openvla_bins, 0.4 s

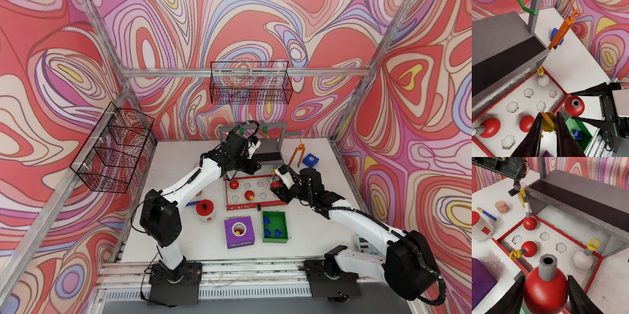R 178 127 845, -60 -8 80, 72 -50 48, 50. L 89 39 819, 66 15 74, 70 23 -67, 18. Camera 891, -1 -64 -77

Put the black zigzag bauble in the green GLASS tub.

128 145 119 112 141 112 127 90 127 134 122 115 138 44
